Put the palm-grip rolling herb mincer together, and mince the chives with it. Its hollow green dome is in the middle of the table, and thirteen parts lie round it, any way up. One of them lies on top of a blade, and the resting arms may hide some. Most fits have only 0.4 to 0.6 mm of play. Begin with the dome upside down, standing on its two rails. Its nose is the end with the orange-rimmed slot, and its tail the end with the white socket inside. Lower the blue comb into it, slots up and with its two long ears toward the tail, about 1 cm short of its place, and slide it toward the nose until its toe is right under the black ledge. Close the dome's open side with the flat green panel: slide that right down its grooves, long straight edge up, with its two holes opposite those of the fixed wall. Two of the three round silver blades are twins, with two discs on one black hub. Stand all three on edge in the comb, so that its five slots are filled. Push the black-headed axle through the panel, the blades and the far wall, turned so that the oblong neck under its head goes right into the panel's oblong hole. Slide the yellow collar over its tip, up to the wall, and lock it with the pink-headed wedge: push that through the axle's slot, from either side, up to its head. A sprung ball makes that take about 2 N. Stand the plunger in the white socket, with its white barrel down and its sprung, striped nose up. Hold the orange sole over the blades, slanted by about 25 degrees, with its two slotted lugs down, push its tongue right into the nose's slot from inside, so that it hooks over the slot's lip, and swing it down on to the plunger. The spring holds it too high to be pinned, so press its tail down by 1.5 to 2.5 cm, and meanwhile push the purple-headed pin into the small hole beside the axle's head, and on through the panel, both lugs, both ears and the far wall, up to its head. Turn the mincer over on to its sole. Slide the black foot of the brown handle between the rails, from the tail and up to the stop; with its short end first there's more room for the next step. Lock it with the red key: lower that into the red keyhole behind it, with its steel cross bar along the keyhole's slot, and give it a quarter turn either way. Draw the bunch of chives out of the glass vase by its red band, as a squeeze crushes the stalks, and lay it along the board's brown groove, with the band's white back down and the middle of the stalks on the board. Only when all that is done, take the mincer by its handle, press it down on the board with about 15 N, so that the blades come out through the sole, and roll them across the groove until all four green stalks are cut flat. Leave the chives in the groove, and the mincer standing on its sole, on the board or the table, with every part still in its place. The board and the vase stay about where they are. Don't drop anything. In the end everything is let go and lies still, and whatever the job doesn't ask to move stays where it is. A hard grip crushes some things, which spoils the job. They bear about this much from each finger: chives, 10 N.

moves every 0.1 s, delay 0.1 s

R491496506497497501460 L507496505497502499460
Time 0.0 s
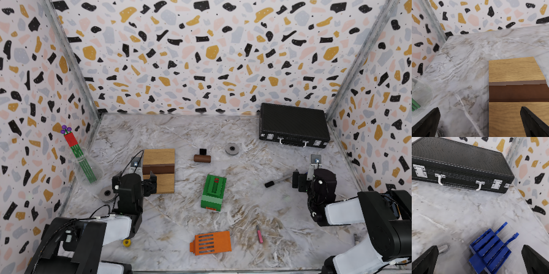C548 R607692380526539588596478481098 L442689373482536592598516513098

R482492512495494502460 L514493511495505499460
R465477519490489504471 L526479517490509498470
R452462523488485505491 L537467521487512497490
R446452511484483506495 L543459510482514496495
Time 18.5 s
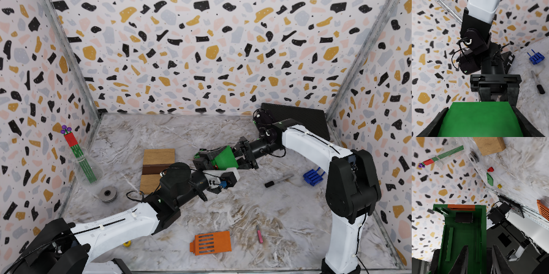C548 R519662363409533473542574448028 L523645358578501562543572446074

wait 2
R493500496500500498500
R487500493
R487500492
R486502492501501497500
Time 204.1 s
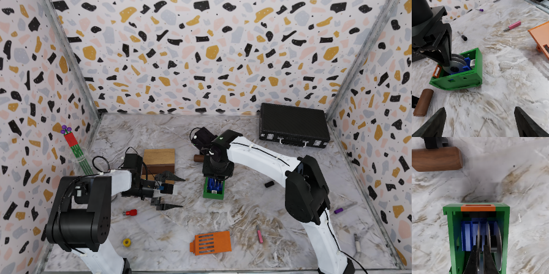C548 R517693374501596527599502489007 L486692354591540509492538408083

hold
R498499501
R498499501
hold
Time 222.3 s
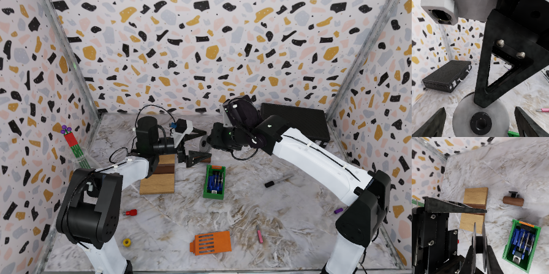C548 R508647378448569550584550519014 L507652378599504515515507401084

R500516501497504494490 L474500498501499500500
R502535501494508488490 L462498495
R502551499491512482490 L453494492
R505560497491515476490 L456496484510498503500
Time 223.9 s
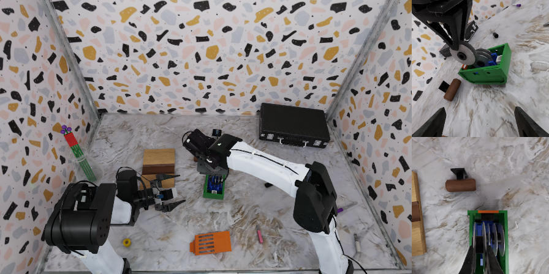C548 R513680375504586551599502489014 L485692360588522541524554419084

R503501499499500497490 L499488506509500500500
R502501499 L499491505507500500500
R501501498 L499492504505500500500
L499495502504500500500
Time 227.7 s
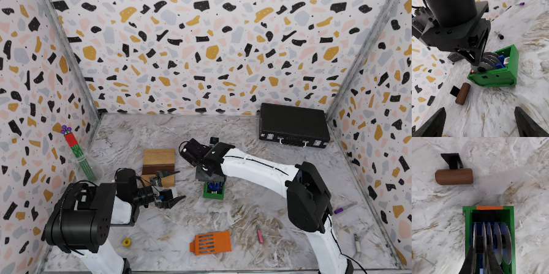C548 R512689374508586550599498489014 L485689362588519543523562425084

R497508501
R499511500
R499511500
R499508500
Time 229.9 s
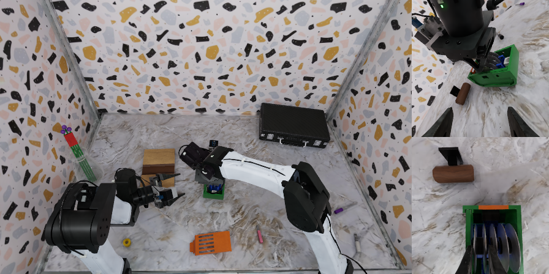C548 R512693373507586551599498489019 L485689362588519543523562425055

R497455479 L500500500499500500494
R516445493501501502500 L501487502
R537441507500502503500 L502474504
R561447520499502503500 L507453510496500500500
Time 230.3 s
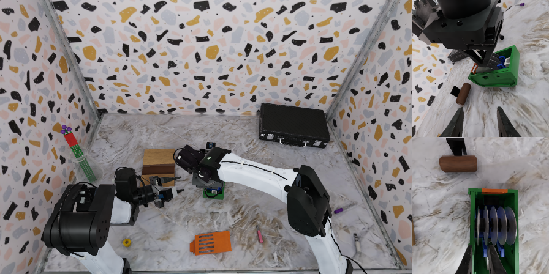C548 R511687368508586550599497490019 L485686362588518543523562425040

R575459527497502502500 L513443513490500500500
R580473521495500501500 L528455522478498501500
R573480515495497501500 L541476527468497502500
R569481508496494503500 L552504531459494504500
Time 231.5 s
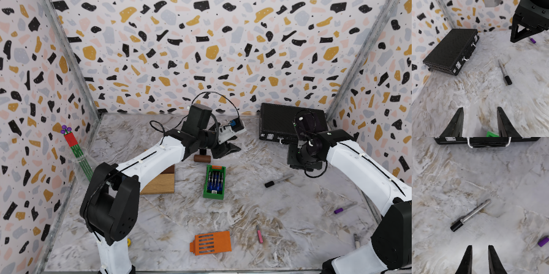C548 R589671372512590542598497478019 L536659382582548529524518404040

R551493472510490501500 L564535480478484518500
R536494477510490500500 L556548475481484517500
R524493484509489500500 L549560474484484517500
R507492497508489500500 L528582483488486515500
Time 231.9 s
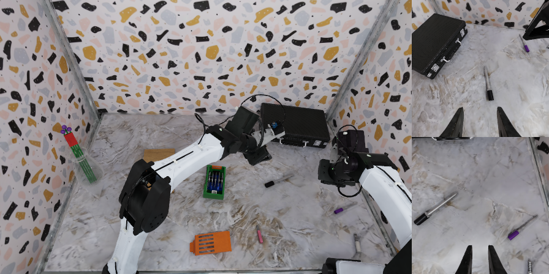C548 R608673360513588546597497478019 L560663374574563526530504405040

R498492503507491501500 L513595494492488511500
R494491507506493501500 L500586501496491507500
R494490506506495502500 L496570508499492504500
R495490506505495502500 L502541510502495500500
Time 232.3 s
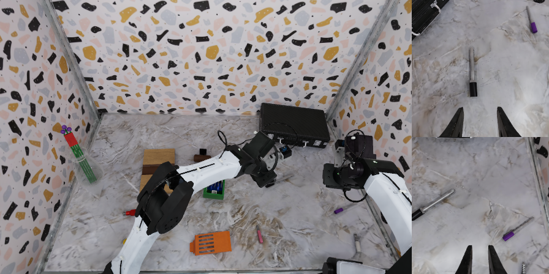C548 R610673359512587548598496483019 L564687367563574523536498407040

R496490505505496502500 L505520510504496498500
R496491504505497502500 L505511509503497498500
R498492503504498501500 L502513507502497500500
R499495503 L500516505501497501500
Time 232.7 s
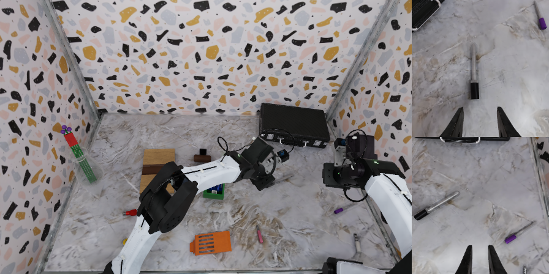C548 R609671360509586551599498486019 L565691369564572525537499407040

L499516504500497502500
L499517503500497502500
L499515501
L499510500
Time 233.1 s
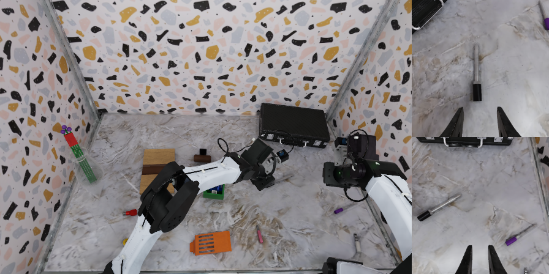C548 R608671360508585552599499487019 L565693370563572528540500408040

L500503499
L502498499
L502498499
L501498498
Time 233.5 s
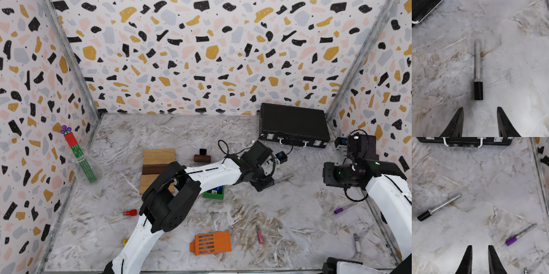C548 R608671360508585552599499487019 L564695371562573528541501409040

L501498498
L501498499
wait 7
L497502502
L493506503499500500500
L492510503
L491513502
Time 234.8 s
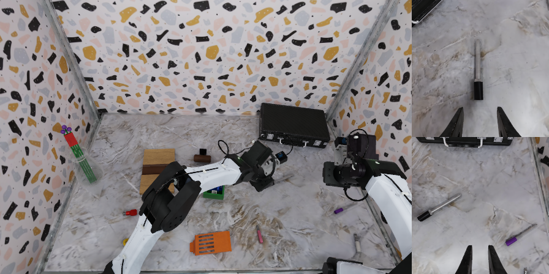C548 R608671360508585552599499487019 L564696370562573528541500409040

L493514503
L496514504499500500500
L504517504
L508522504
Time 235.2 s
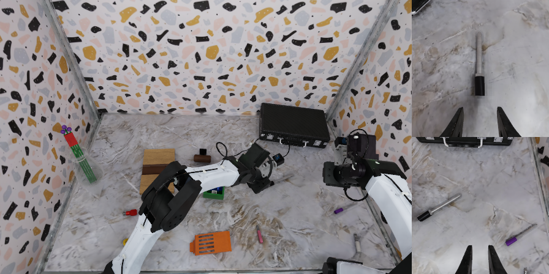C548 R608671360508585552599499487019 L562699370561574528541500409040

L510525503499501499500
L512518504
L514508505501501497500
L514501507502501496500
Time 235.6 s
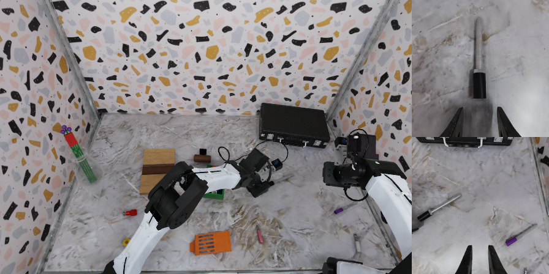C548 R608671360508585552599499487019 L563708371559576526541499409040

L514500507502501497500
L510501505
L510504504
L509506502
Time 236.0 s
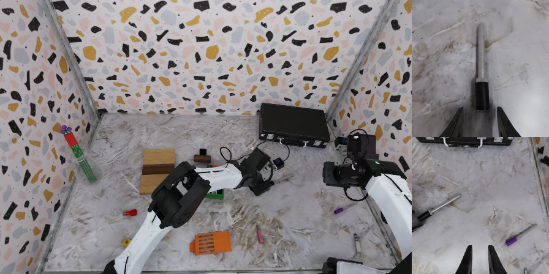C548 R608671360508585552599499487019 L565708373561575527541500409040

L510506503
L509504502
L507501501
L506500500
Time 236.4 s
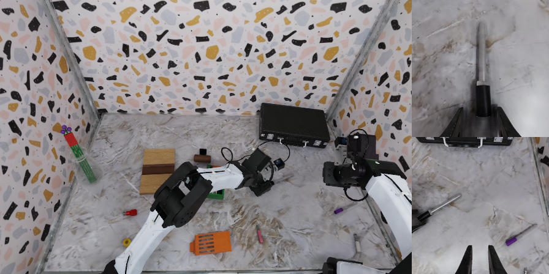C548 R608671360508585552599499487019 L566710374561575527541500409040

L506499500
L506499500
L506499500
L505499500
L503500500
hold
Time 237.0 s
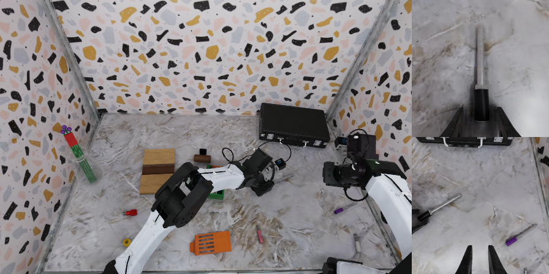C548 R608671360508585552599499487019 L568710374561574527541500409040

hold
hold
hold
L500500500499500499460
L500500500499500499460
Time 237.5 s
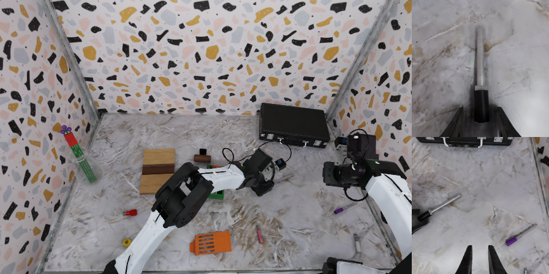C548 R608671360508585552599499487019 L568710374562574527541500409017

L500501500499500500482
L500500500500500500483
L500500500500500500483
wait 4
R500500499500500500540 L499489500
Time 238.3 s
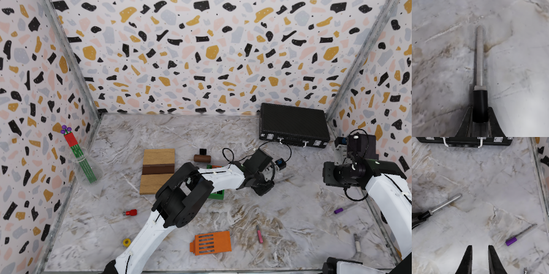C548 R608671360508585552599499487019 L568710374562574527541499409017

R500500499500500500540 L499477500
R500500499500500500540 L501453501
R500500499500500500538 L503430503
R490500505499501499528 L500408506
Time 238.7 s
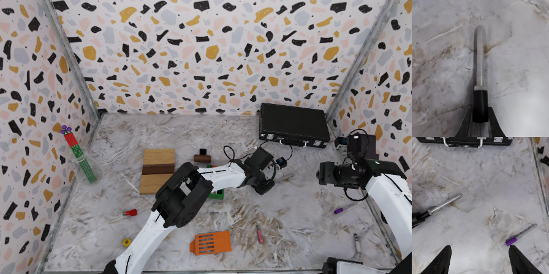C548 R608671360508585552599499487077 L568707374561575526541499409017

R481501512498503498510 L493397507502501500490
R460501521498504496500 L468406509501504504490
R446503526498506494500 L445421513501506508490
R437502524501508493500 L419453518500508513490
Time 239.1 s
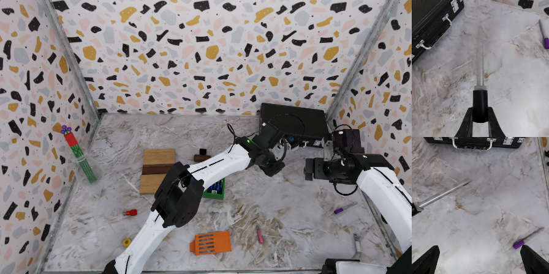C548 R599671365508586551599496490095 L570680378564572527539500408017

R438501520505511492500 L408477521499511516490
R439499513509512492500 L407492516499514515490
R439497508512512492500 L412495511499517513490
R439496502514511494500 L415492504499520509490
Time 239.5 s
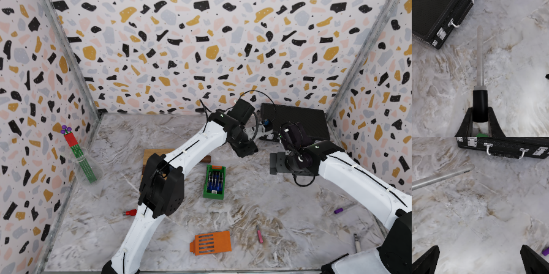C548 R573672371514583553599490490095 L544676390555581523534504406017

R439495498516510495500 L416489498499521507490
R440495492517509496500 L415487492499521504490
R440494488519508497500 L415486487499521501490
R442494481519506499500 L417483481499522498490
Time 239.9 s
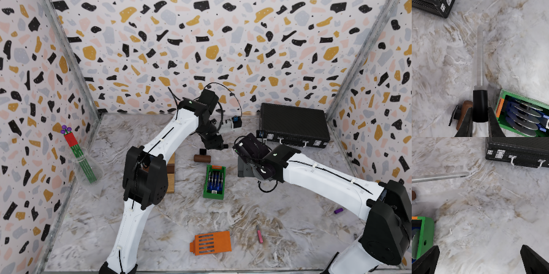C548 R548671370517575564599488488095 L517678396551585514520504402017

R444494477520505501500 L419481477499522495490
R447494472521504502500 L422478470500521492490
R448494469521503503500 L424476464500521489490
R453508470520502504500 L429478459502519486490
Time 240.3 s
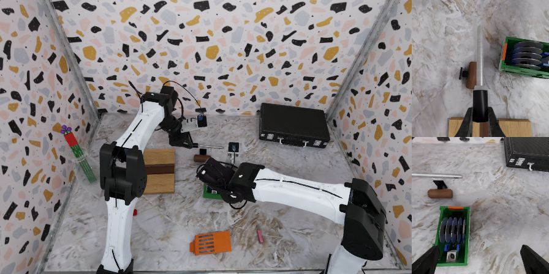C548 R525671361513564576599493489095 L489677396554584506507503400017

R459521472518502504500 L433480458503518483490
R477544484514503503500 L449507457500515485490
R491561494510504502500 L465530461497512487490
R503559500507504501500 L485546462494510490490
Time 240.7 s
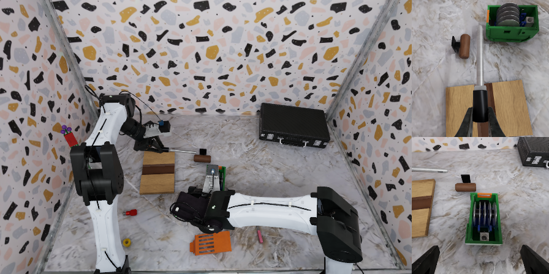C548 R511679351508554584600498491095 L463679389564577501497504400017

R506548503506503501500 L496549469495508492490
R504524503506502502500 L516539477497505493490
R503509503506502501500 L531531480497503494490
R504502502505502500500 L537518485498502495490
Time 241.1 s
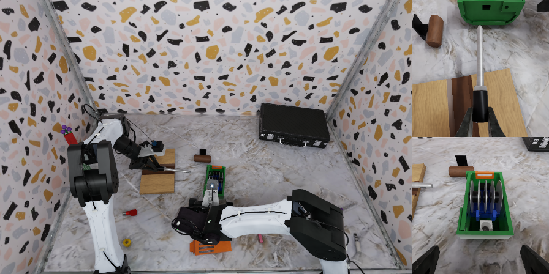C548 R511693351508553584600500490095 L461696380567574493491499400017

R507503501504502498500 L541505488499501495490
R508504500504502497500 L528494492499499495490
R509504500504502496500 L514488493499498496490
R508505500503502496500 L506484493499498496490
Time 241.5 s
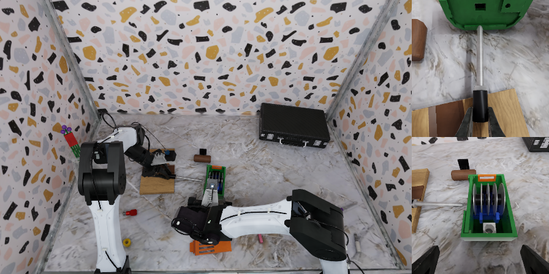C548 R510693351508551586599502489095 L472703379567574490487499401017

R507505500501501496500 L503483491498498496490
R504504499 L503483489497498496490
R503501499 L503483488497499496490
L503485489497499497490
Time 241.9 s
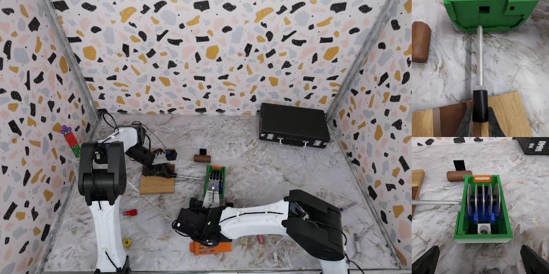C548 R512694351510549587599500488095 L472702379568573492488501401017

L502491490497499498490
L500497492496500498490
L499501495497500499490
L499502499
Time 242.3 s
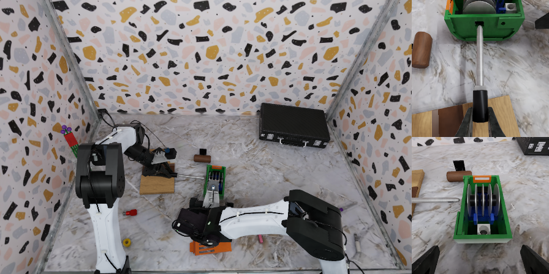C548 R512694351511549587599500488095 L473698377570571491489498401017

L499503501
L500503502
L500503502
L500503502
L500503502
L500503502
L500503502
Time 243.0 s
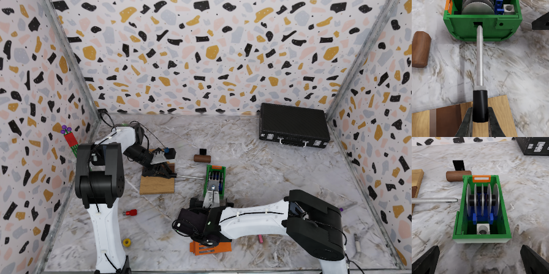C548 R512694351511549587599500488095 L473698376570571491489498401017

L500502502
L500502501
hold
hold
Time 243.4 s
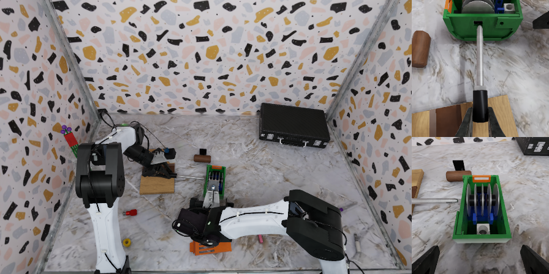C548 R512694351511549587599500488095 L473699377570571490489498401017

hold
R501504506
R503508511500500499500
R503508511
R501509513
R499510512
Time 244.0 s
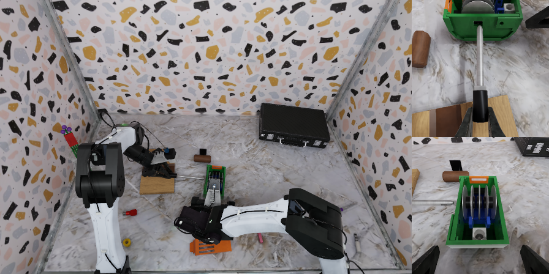C548 R514695354512549587599498487095 L473699377570571490489498401017

R499511511
R499511510
R498509508
R497509508
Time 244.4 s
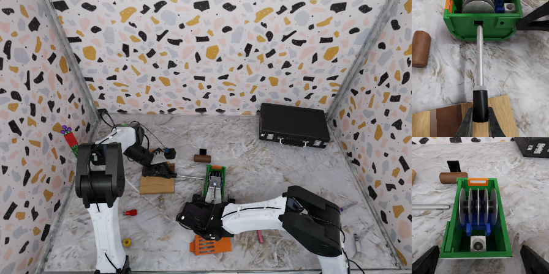C548 R514696356512548587599497487095 L473699377570571491489498401017

R497509508
R498510509
R498509507
R498508504
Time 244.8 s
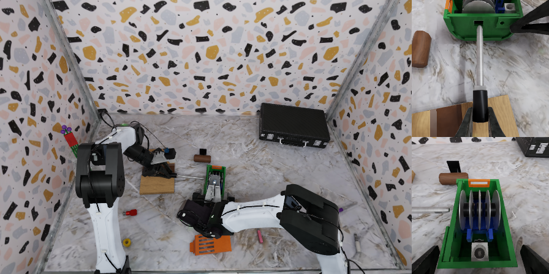C548 R514697359512548587599498487095 L473699377570571491489498401017

R498506502
R498506501
R498506501
R498506501
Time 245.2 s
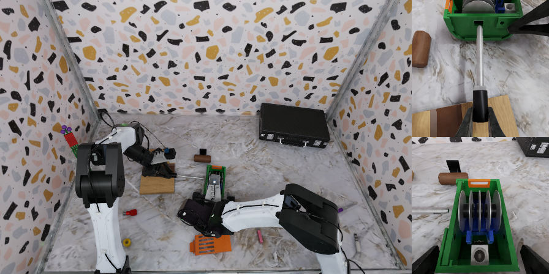C548 R514698359512548587599498488095 L473699377570571491489498401017

R499505501
R500503501
hold
hold
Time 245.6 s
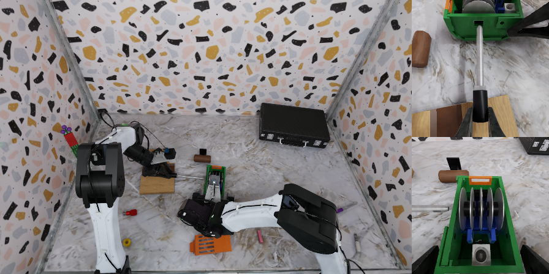C548 R514699359511549586599498488095 L473699377570571491489498401017

hold
R500500500500500500495
R500500500500500500495
R500500500500500500490
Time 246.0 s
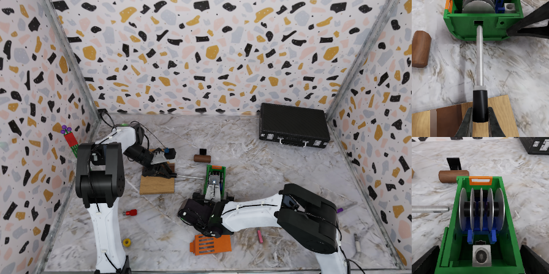C548 R514699359511549586599498488091 L473699377570571491489498401017

R500500500500500500490
R500500500500500500490
R500500500500500500490
R500500500500500500490
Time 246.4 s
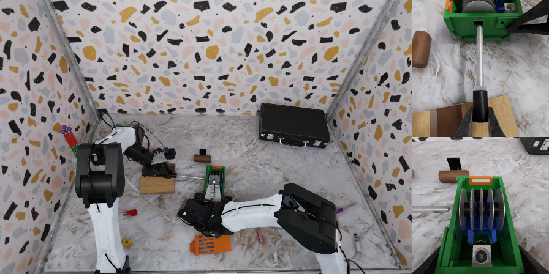C548 R514699359511549586599498488078 L473699377570571491489498401017

R500500500500500500490
R500500500500500500490
R500500500500500500495
R500500500500500500495
